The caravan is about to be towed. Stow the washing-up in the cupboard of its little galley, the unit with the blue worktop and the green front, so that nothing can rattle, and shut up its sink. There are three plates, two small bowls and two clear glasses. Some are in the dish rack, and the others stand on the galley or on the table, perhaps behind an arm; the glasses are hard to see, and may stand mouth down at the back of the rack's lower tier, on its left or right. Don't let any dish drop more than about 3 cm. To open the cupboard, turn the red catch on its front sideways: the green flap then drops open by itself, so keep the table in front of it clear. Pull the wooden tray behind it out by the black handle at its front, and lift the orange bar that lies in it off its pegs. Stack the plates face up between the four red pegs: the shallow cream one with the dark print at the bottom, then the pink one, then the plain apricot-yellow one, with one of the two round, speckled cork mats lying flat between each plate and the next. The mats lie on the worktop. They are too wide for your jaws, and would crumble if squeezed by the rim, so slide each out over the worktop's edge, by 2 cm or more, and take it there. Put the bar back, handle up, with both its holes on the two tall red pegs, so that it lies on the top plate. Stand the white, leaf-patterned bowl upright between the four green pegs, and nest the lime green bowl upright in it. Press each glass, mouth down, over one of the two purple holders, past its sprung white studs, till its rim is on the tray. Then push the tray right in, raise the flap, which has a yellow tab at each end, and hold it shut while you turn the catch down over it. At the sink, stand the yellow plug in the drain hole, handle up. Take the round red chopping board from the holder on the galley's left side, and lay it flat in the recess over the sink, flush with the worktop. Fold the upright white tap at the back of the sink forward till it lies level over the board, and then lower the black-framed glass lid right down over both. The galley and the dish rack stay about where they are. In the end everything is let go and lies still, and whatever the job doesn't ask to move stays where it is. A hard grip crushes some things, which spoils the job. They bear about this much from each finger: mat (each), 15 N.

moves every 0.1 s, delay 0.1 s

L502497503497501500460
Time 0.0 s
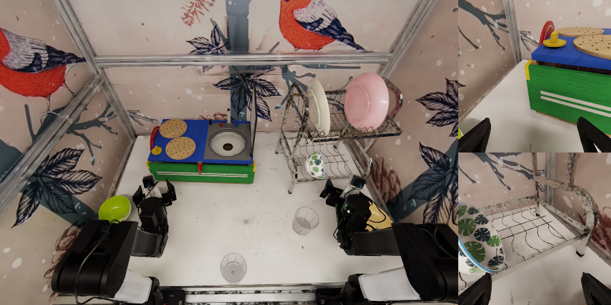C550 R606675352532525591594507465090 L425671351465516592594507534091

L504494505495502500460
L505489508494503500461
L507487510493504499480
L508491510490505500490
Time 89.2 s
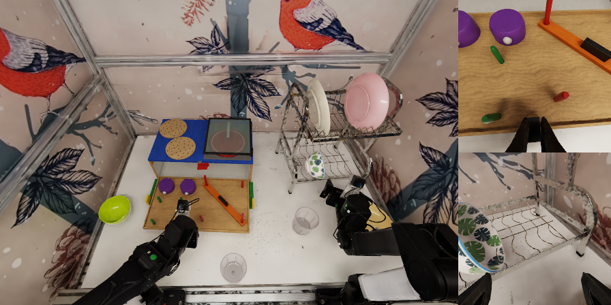C550 R606675352532525591594507465090 L462684317508569572599499489013

L499502498
L499502498
L499502498
L499502498
L499502498
L499502498
L499502498
L499502498
L499502498
L499502498499500501517
L499502498499500501517
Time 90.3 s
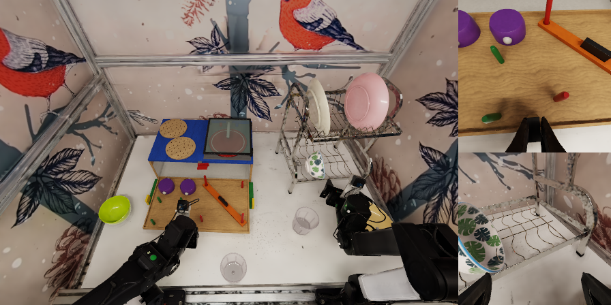C550 R606675352532525591594507465090 L462684317508569572599499489016

L499501499499500501511
hold
L500499502
L500498502
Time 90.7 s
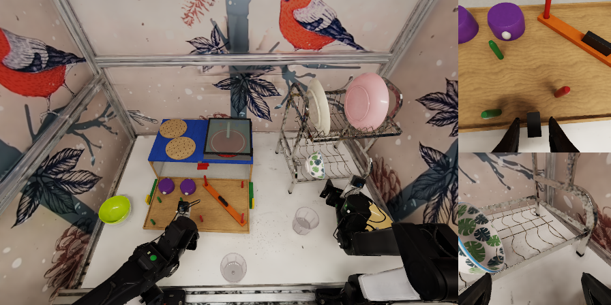C550 R606675352532525591594507465090 L461685316508571570599501488029

R493495496499496501460 L500486499
R485489493498491501460 L499474495
R479486491497488502461 L498462496500499501514
R476492490494487502481 L494459498498498503514
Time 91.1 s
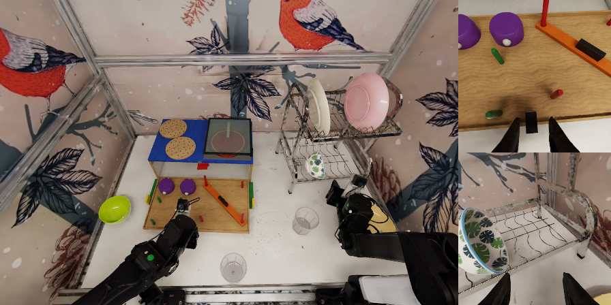C550 R605669351528522594595509470042 L463676316511568572599498487036

R478506491491489501490 L491472498495497505508
R477512493489489501500 L488482508492496508500
R477510494489490501500 L486490518490495510500
R476503495491490501500 L487487527489495510500
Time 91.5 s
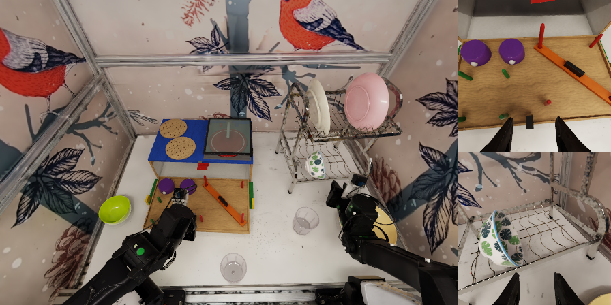C550 R599669348519527594597509477033 L462665319507570571600499490044

R482498498494492500500 L493491519492499507500
R481497499494493500500 L494490520494501506500
R479498499493492500500 L492489522493501506500
R474495499492491501500 L490486532492499507500
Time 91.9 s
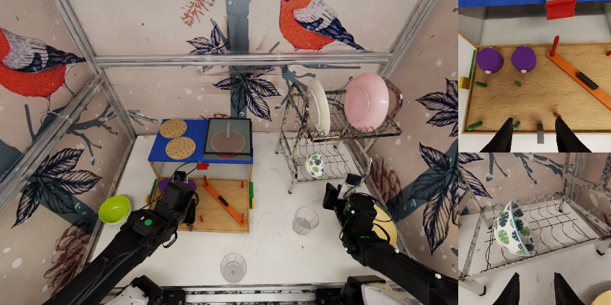C550 R594669347512533594598509485033 L459661328499576565600506495044

R482494500495494501500 L494491523494500506500
R481495499494494501500 L494493522495501505500
R478497497492493500500 L491494523494500506500
R472493497491492500500 L489491533493499506500
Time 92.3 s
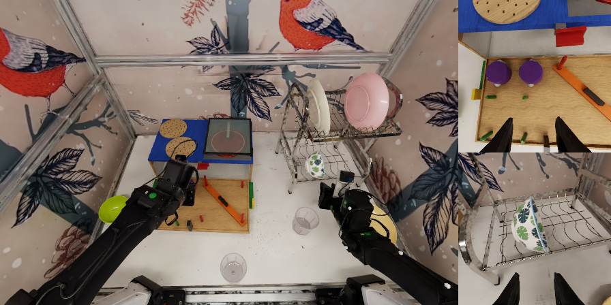C550 R586668347504539592599508493033 L457655339493579561599511498044

R480492499494494501500 L492494524495499504500
R481494497493495500500 L492496522494500504500
R479496496491495499500 L491497524493500504500
R470492496490493499500 L489494535493499504500
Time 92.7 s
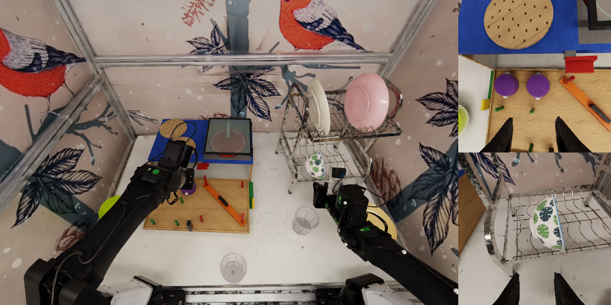C550 R580666346497544590600507500033 L455652348489580559599513500044

R480491498493496499500 L492498524495500503500
R481495496492497498500 L493500522495500502500
R478500494489497496500 L492501524494500502500
R469497494488494495500 L491498536495499502500
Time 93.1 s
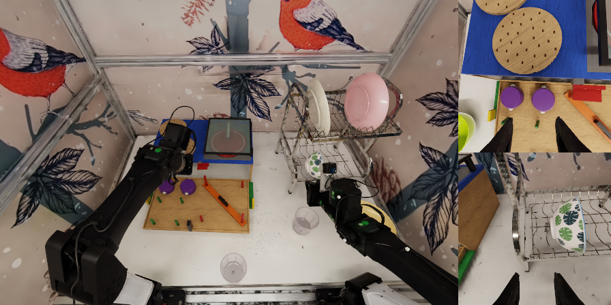C550 R570662346490551586600506508033 L453648360487582556599515502044

R479496497491497496500 L493502525495500502500
R479497495491497495500 L495505522495501501500
R474499494489496493500 L495504525495501500500
R463495493488493492500 L494502537496501498500
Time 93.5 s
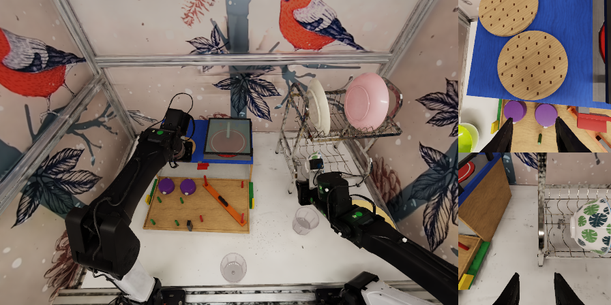C550 R562660345487557581599503514033 L451647369486583555599515503044

R461494494489492492500 L496505537497501497500
R463497493489493491500 L500508532497502496500
R464501492489493490500 L503509528497503495500
R477503493491496491500 L503508519498503497500
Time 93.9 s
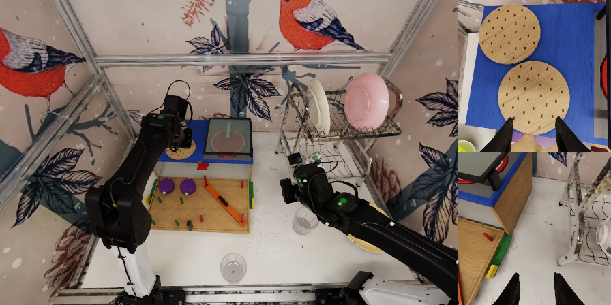C550 R544656344481566573596498527033 L451646384489583555599511503044

R477504493492496491500 L502508517498503497500
R475505493492496491500 L503509517498502496500
R464504493491493490500 L504507524499502495500
R474504494493495492500 L502509517499502496500
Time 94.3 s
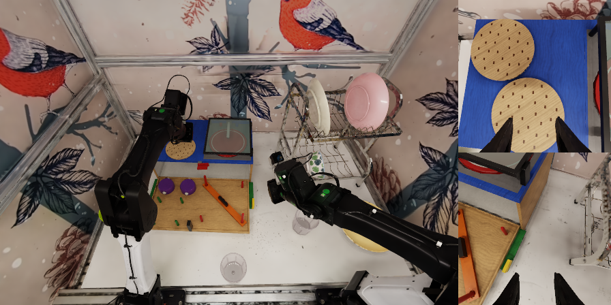C550 R535657343480571568594494534033 L452646390493582557600507502044

R476507494493495492500 L502510512498502497500
R475510494492495492500 L502509511498502497500
R465512494491493491500 L503507516499502497500
R474510494493494493500 L501509511498502497500
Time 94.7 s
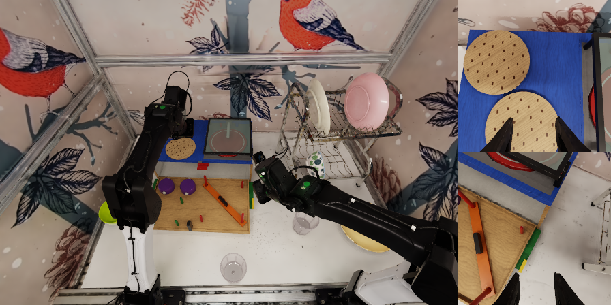C550 R524658342479576562590491542033 L453646396497582558600503501044

R476514493492494493500 L500511507497501498500
R474517493491493494500 L500511505497501498500
R464520494490491494500 L501509508
R472518492491492495500 L500509505
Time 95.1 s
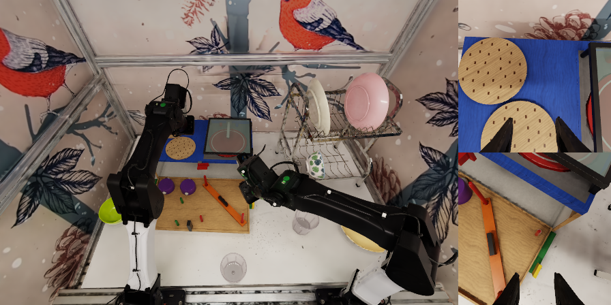C550 R514661343479580556587489548033 L453646399499581558600501500044

R475521492490492495500 L499510502
R475523494489491496500 L498510500
R469525495489490496500 L498509500
R475524493490490496500 L498509500
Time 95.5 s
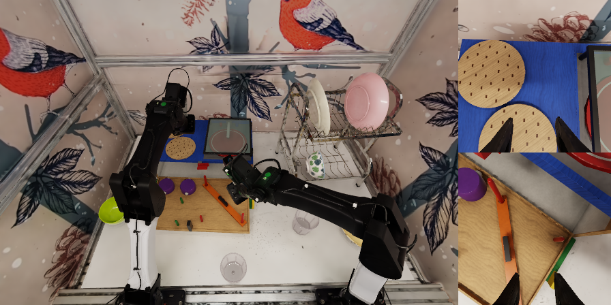C550 R505667343477584548584492554033 L454646400500581558600500499044

R480523491490491496500 L498509500
R484519492491492497500 L498509500
R485517494491493498500 L499508500
R488518494492493497500 L500506500
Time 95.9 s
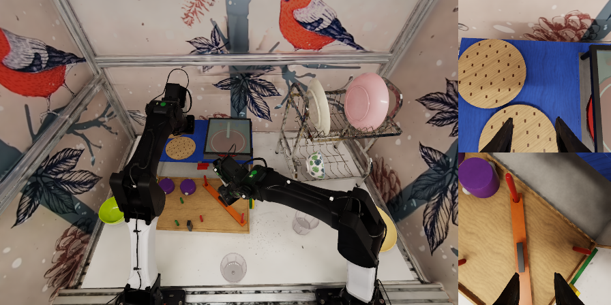C550 R497673343475588541580495560033 L453647400500582557600500500044

R491517493492494497500 L501503499
R494514494493494497500 L500501499
R495513494494495497500
R496512495495495497500
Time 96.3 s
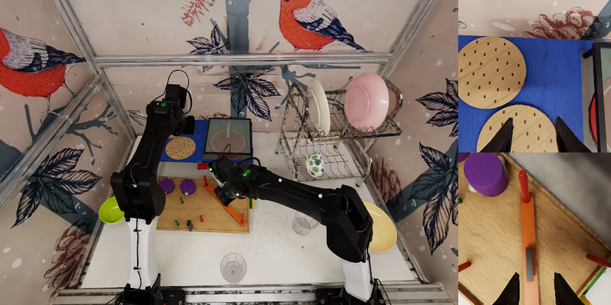C550 R494676343473589535577498564033 L453648400500583557600500500044

R496512495495496497500
R496513495494496497500
R498511495495497497500
R500509495496497497500
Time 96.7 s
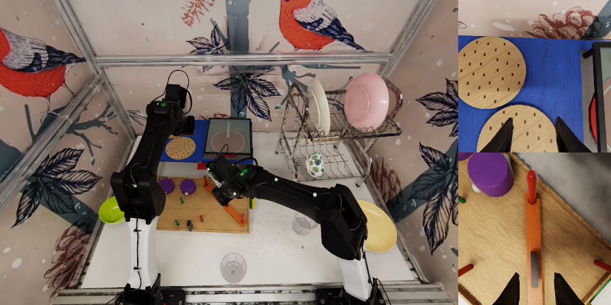C550 R491678343471590533576500565033 L453648400500583556600500499044

R503507495496498497500
R503506495497498497500
R503506495497498497500
R504506496497498496500
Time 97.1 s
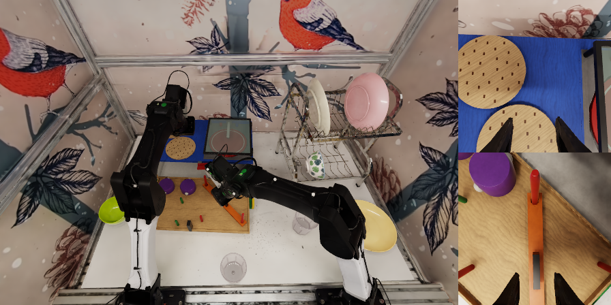C550 R491679343471590532575501566033 L453649400500583556600500499044

R503506496497498497500
R502505497498499498500
R502503498
R502501499
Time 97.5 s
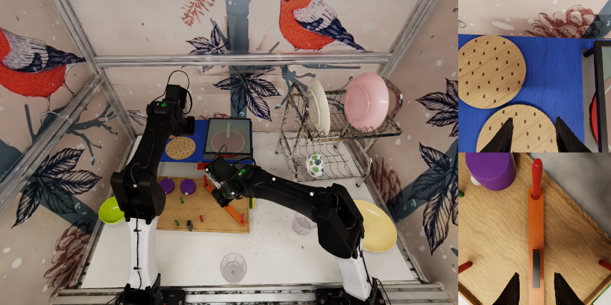C550 R492680342473592530574500567033 L453649400500583556600500499044

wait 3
R500508500
R501515500
R501520500
R500522500
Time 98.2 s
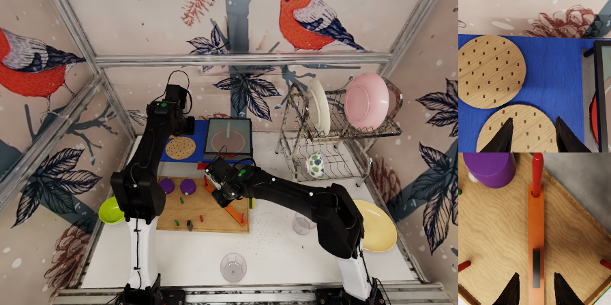C550 R492682342474592529574500567033 L453649400500583556600500499044

R498518501
R497513501
R498511501
R498511501
